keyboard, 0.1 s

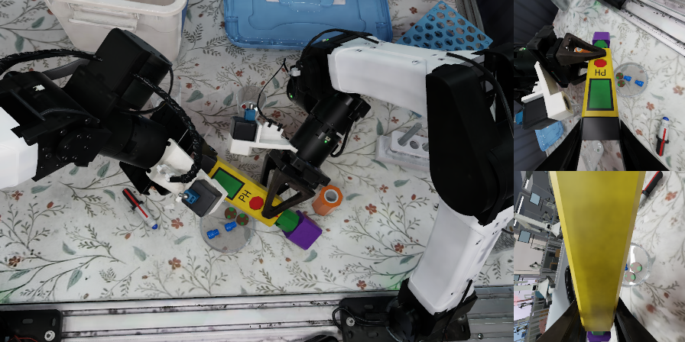R 83 607 173, -53 50 -69, -14 75 65, 35. L -17 556 213, 62 78 6, -55 48 -68, 44. Camera 694, 11 93 35, 99 -11 0

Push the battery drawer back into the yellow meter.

R> d9 f5 s6 k1 q1 l3 x35 L> a7 r2 w12 i2 q2 j1 x43
